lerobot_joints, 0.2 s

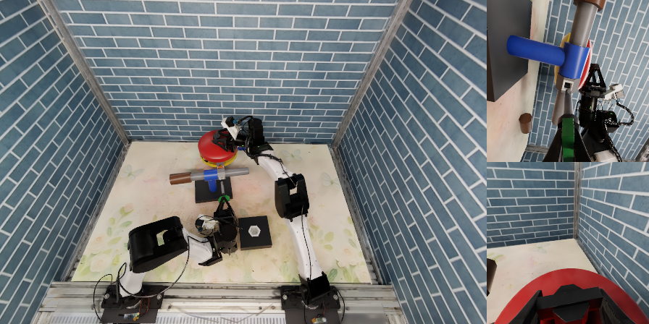R joints 20 146 128 9 -56 -9, 575 44 219, 25 96 -9, 97 -25 3, 54. L joints -66 118 47 70 -75 -105, 308 4 134, 99 15 -1, -3 25 97, 9. Camera -108 -59 899, 63 -1 -78, 0 -100 2
{"right_j1.pos": 19.7, "right_j2.pos": 146.3, "right_j3.pos": 128.5, "right_j4.pos": 8.9, "right_j5.pos": -55.6, "right_j6.pos": -9.0, "right_grip.pos": 59, "left_j1.pos": -66.2, "left_j2.pos": 118.2, "left_j3.pos": 47.2, "left_j4.pos": 70.3, "left_j5.pos": -74.9, "left_j6.pos": -105.4, "left_grip.pos": 9}

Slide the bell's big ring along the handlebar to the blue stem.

{"right_j1.pos": 19.7, "right_j2.pos": 146.3, "right_j3.pos": 128.5, "right_j4.pos": 8.9, "right_j5.pos": -55.6, "right_j6.pos": -9.0, "right_grip.pos": 46, "left_j1.pos": -65.4, "left_j2.pos": 118.3, "left_j3.pos": 46.9, "left_j4.pos": 70.8, "left_j5.pos": -74.1, "left_j6.pos": -105.4, "left_grip.pos": 0}
